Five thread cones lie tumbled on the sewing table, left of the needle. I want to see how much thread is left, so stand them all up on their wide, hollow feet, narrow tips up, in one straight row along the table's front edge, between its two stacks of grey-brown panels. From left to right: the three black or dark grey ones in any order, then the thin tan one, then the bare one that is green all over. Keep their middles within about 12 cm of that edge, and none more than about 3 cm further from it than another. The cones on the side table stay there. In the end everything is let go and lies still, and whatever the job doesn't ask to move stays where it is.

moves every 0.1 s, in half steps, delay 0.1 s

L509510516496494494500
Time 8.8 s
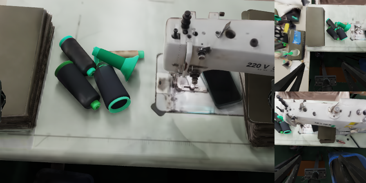C562 R569638319502586550600499498095 L433639320503587549600498497095

L518520529493488490500
L529532548489482485500
L533538558489474481500
L536538562487468479500
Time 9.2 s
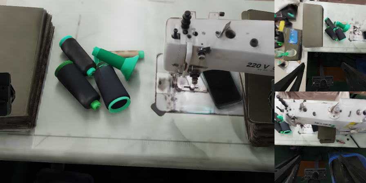C562 R569638319502586550600499498095 L437643324506589545600493500095

L536536564489466479500
L536534564489464481500
L536528566493464480500
L536524568495462480500
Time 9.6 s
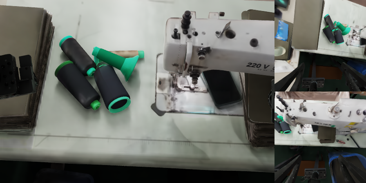C562 R569638319502586550600499498095 L443652334510593536598484514095

L536526568493462480500
L538528568493464480500
L540530568493464478500
L542530564493464478500
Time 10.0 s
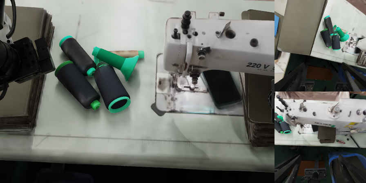C562 R569638319502586550600499498095 L449659344512594532593478530095

L542530564493464478500
L546530566493466476460
L548532565491466476460
L550534563491466476470
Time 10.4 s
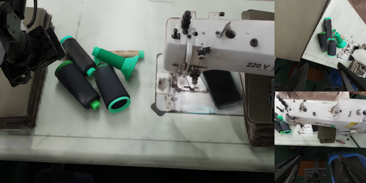C562 R569638319502586550600499498095 L454666353515594530585473546065

L550534561491466476490
L551536559491466474495
L549536559491466474500
L549538559489466475500
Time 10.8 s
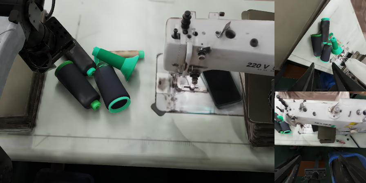C562 R569638319502586550600499498095 L460672362519594528575468558046

L551538559489466475500
L538524540493474480500
L536522534493476482500
L534518530493478484500
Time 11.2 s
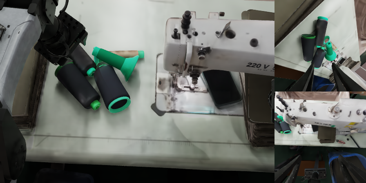C562 R569638319502586550600499498095 L467679372524593527561464570046

L534522536493480484500
L527520525493486486500
L525518517491486488500
L523512515493488488500
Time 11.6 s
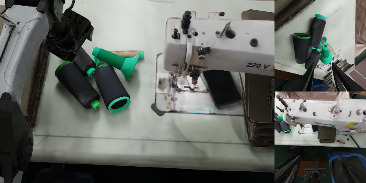C562 R569638319502586550600499498095 L470683376527592527553462576046

L523510517495488490500
L523516513493490490500
L521516513493490490500
L519514513493492490500
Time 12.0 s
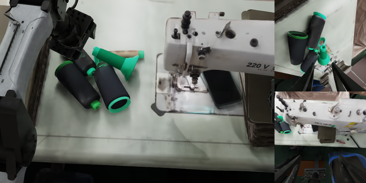C562 R569638319502586550600499498095 L472684379528592527548462579046

L519512511496492492500
L519510509496494492500
L516508505496496494500
L514508503496496494500
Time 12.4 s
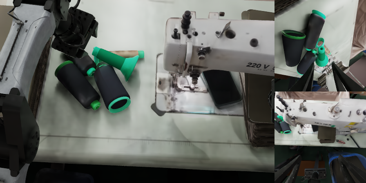C562 R569638319502586550600499498095 L474686381530591528544461581046

L512506501496498496500
L510504499
L510504499
L510506497
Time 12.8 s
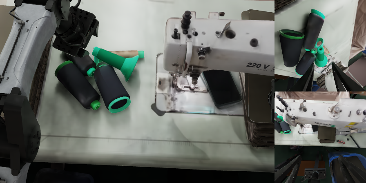C562 R569638319502586550600499498095 L474686382530591528543461581046

L508506496494500496500
L506506494
L502502494
L500500496
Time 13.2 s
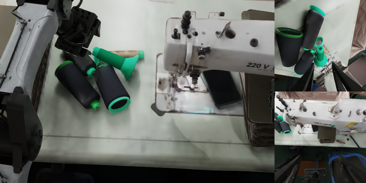C562 R569638319502586550600499498095 L475686382531591527543461582046

hold
hold
hold
hold
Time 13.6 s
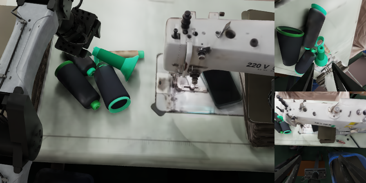C562 R569638319502586550600499498095 L475686381532591526543462582046

L505518510498496502500
L511538519496492504500
L515554521494492504500
L515558515492494506500
L509546514494496506500
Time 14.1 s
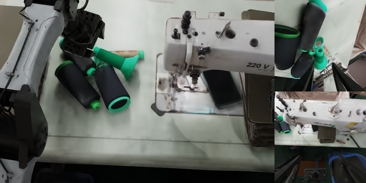C562 R569638319502586550600499498095 L478692383532592524541464584046

L503530514500496506500
L499522510502496504500
L496522508
L498526508
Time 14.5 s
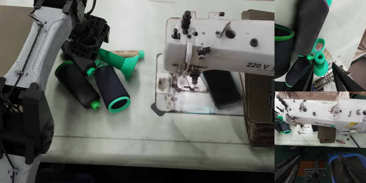C562 R569638319502586550600499498095 L480697384531592522540466585046

L498520506
L498522506
L498528504498498506500
L498532504498498506500
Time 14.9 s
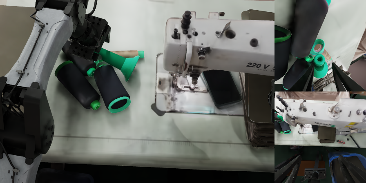C562 R569638319502586550600499498095 L480698385532592523540465585046

L498530504498498506500
L496520504
L494512504
L492510504
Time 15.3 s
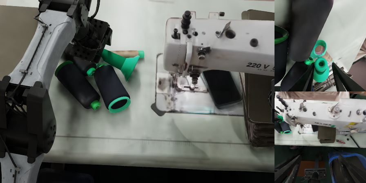C562 R569638319502586550600499498095 L481701385531592522540466585046

L492510502
L492510502
L494510500
L496510500
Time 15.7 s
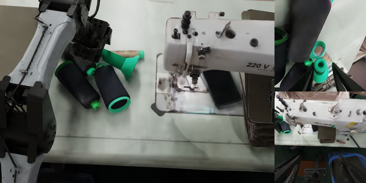C562 R569638319502586550600499498095 L481701386530592523540466585046

L498508498
hold
hold
hold
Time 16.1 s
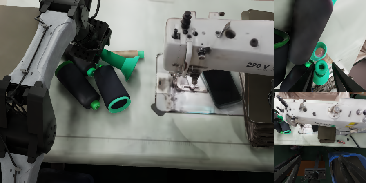C562 R569638319502586550600499498095 L480702386529593523540466585046

hold
hold
L500500500500500500470
L500500500500500500470
L500500500500500500485
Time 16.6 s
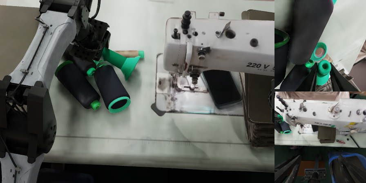C562 R569638319502586550600499498095 L480702386529593523540466585029

L500500500500502500489
L500500500500502500490
L500500500500502500490
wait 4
L500484500
L500468500
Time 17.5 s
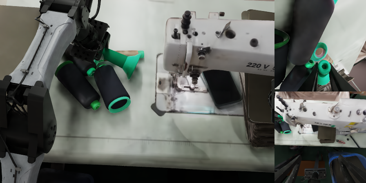C562 R569638319502586550600499498095 L480702386529593523540467585027

L506440494508506502490
L509414485514510503490
L518402467520520507490
L525378455531530510490
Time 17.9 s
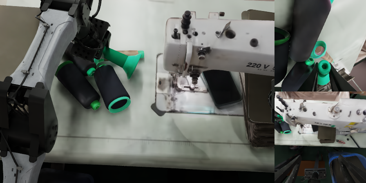C562 R569638319502586550600499498095 L481700385528594522543468584027

L529372448537536512490
L529378454543538512490
L527402452545538514490
L523424449543538516490
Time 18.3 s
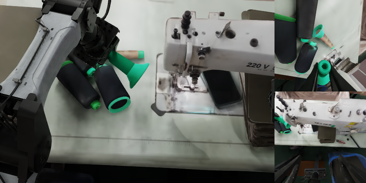C562 R569638319502586550600499498095 L486688374527593526559463572027

L525434449543536518490
L531434452545536518490
L538438456549536519490
L544444457551536519490
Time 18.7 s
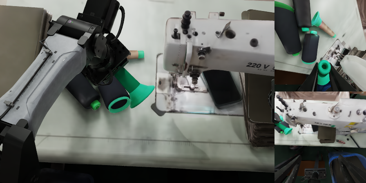C562 R569638319502586550600499498095 L490685362525592531573462556027

L550452465553534519490
L555458473555532517490
L555464481561528513490
L555466487563526511490
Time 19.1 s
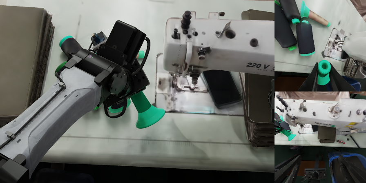C562 R569638319502586550600499498095 L500685350522588542588463530027

L554464491566524504490
L558458497570524500490
L560450499570522498490
L566442502572522498490
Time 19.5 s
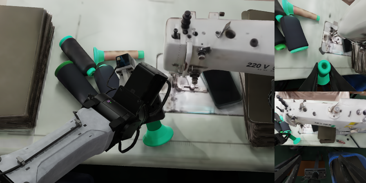C562 R569638319502586550600499498095 L508691341524580555594467507027

L577432508570522498490
L579426508568522500490
L583424511562520501490
L583434511554518505490
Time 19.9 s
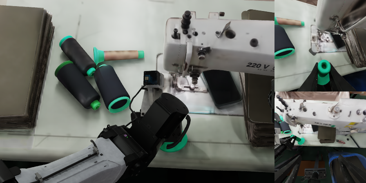C562 R569638319502586550600499498095 L520689337532565569595472483027

L581452508547516509490
L583456507543514512490
L587448509543514510490
L589444509540512508490
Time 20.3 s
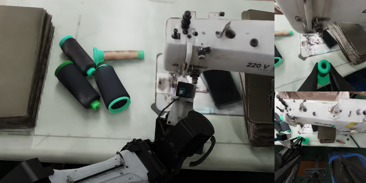C562 R569638319502586550600499498095 L531690335535558574594484469027

L559446511532506502490
L549458509528504500490
L541468510526502501490
L546474507526502499490
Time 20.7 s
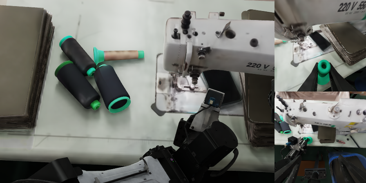C562 R569638319502586550600499498095 L543690334537551578591496459027

L536468506520502495490
L525468509518500491490
L515470513515498489490
L513478515513496489490
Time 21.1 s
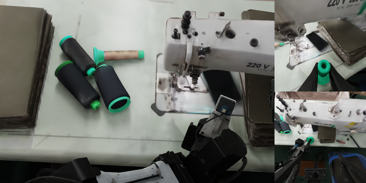C562 R569638319502586550600499498095 L547692332537549579590502456027

L511482511511496489490
L509488510510496491490
L508494506508498494490
L506498504508498496490
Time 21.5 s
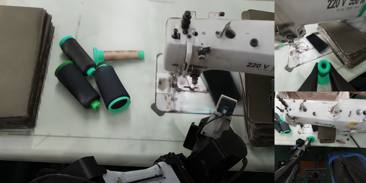C562 R569638319502586550600499498095 L548693334538545581590501457027

L506502502506500496490
L502502502
hold
hold
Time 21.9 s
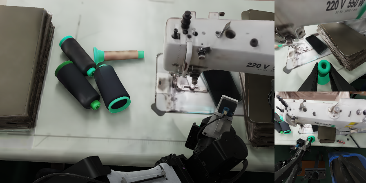C562 R569638319502586550600499498095 L549693334538543582591500458027

hold
hold
L498504500
L498504498
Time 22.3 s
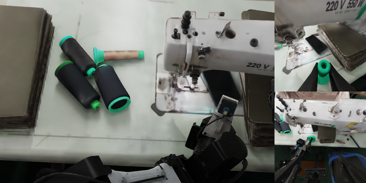C562 R569638319502586550600499498095 L549693334539542582590500457027

L498504500
L498504498
L498504498
L498504500
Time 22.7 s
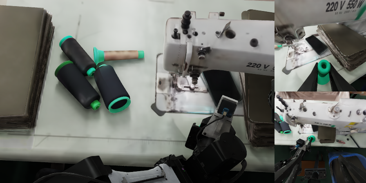C562 R569638319502586550600499498095 L549693334539542582590500457027

L498504500
L498504500
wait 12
L500500500500500500524
L500498500500500500524
L502494500500500498516
L508474504504500492500
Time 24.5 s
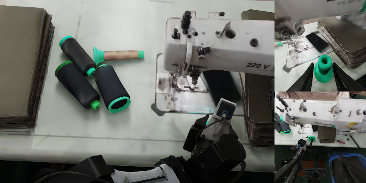C562 R569638319502586550600499498095 L548697334537545581590503457049

L510452499507500488500
L508438494507500486500
L497416482503500482500
L490388472501500478500
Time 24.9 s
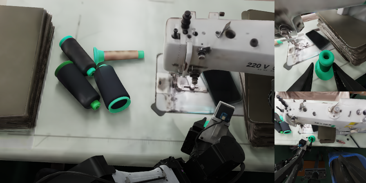C562 R569638319502586550600499498095 L547699332535548580590506457049

L478372471490498465500
L473372475479498453500
L461404480467496452500
L455434486457496454500
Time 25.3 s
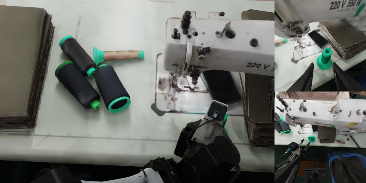C562 R569638319502586550600499498095 L542688327539551577590496457049

L444454501454490461500
L442462505452488463500
L441464513456486468500
L441464521458486474500
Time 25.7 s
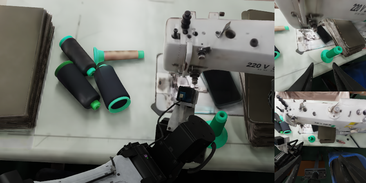C562 R569638319502586550600499498095 L530687328540564566592477467049

L444464529465484480500
L450456539471484482500
L459446546477484483500
L459448550479484485500
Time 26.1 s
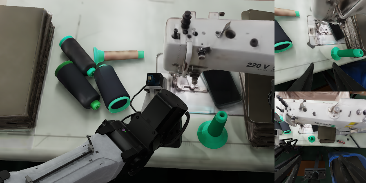C562 R569638319502586550600499498095 L518691332534576555594472481049

L457456552479484489500
L453470553477484491500
L453476553476486493525
L451476555476486493525
